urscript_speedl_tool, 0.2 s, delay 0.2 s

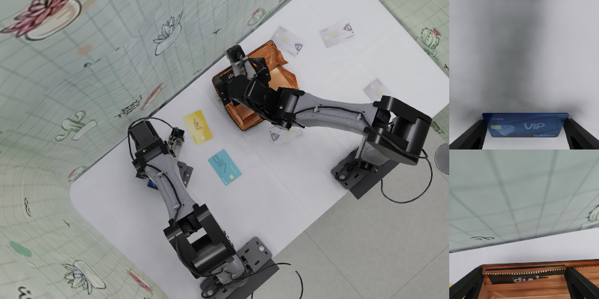R 16 1180 306, -43 64 63, 85 7 51, 91. L -161 1266 41, -4 99 -16, 95 -1 -31, 85. Camera 1280, 0 100 9, 100 0 0

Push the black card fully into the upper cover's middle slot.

speedl(in_tool([0.044, 0.010, 0.013, -0.01, 0.03, 0.04]), a=5) # right
rq_move(4) # right
speedl(in_tool([0.000, 0.000, 0.000, 0.00, 0.00, 0.00]), a=5) # left
rq_move(35) # left
